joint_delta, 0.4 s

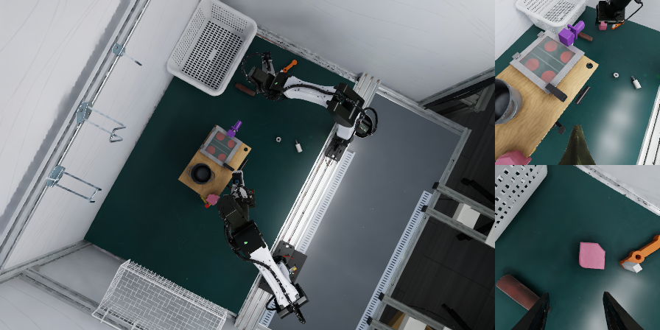R joints 0 107 74 -38 21 52, 411 -365 67, 31 -35 -88, -82 -57 -6, 59. L joints -29 84 85 -52 21 21, 300 68 267, 35 -60 -72, -87 -49 -1, 0. Camera 286 43 1378, 2 -4 -100, -89 -46 0

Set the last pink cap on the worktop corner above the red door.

R482508509487537497501 L501502506497509502500
